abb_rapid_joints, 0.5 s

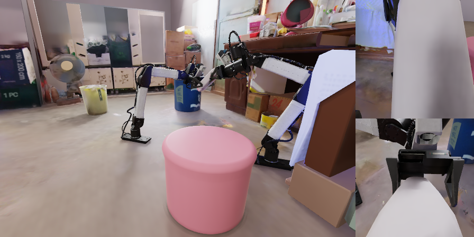R joints 78 67 87 -43 19 8, 127 -78 418, 51 78 -36, 84 -55 0, 56. L joints -45 102 94 -18 78 24, 182 -19 361, -56 -82 -9, -83 56 2, 93. Camera -900 -239 512, 88 34 -32, 36 -93 0
T_ROB_R: MoveAbsJ [77.5,66.8,86.9,-42.7,19.1,8.1], vmax, fine, tool0;
T_ROB_R: g_MoveTo 55.7;
T_ROB_L: MoveAbsJ [-45.3,102.3,94.5,-17.9,77.6,24.0], vmax, fine, tool0;
T_ROB_L: g_MoveTo 92.6;

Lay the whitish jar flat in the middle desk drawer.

T_ROB_R: MoveAbsJ [79.9,69.0,104.2,-53.0,23.6,7.6], vmax, fine, tool0;
T_ROB_R: g_MoveTo 14.8;
T_ROB_L: MoveAbsJ [-38.7,106.7,107.0,-51.7,82.9,50.3], vmax, fine, tool0;
T_ROB_L: g_MoveTo 93.3;
